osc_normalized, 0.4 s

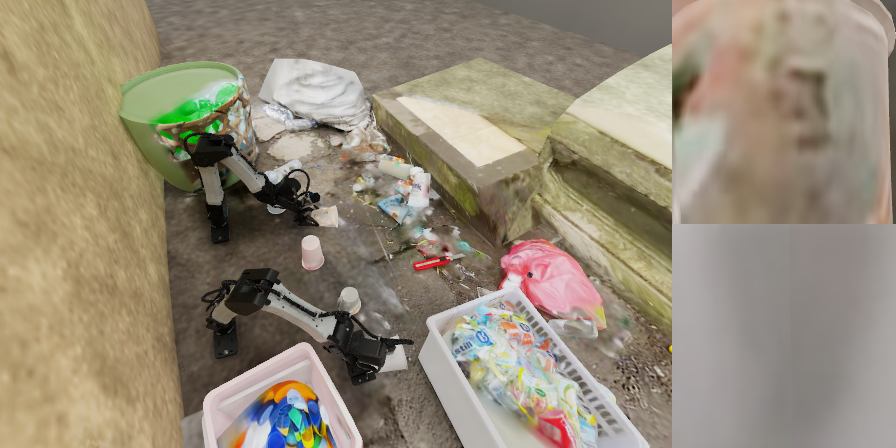R 404 -461 31, 32 -2 -95, -5 -100 1, 94. L 399 120 53, 75 -28 -59, -36 -93 -2, 65. Camera 251 -718 1034, 17 62 -77, 96 -27 0

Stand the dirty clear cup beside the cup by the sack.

[0.000, 0.000, 0.000, 0.000, 0.000, 0.000, -0.99, 0.195, -0.232, 0.416, 0.452, -0.009, -0.259, -0.34]
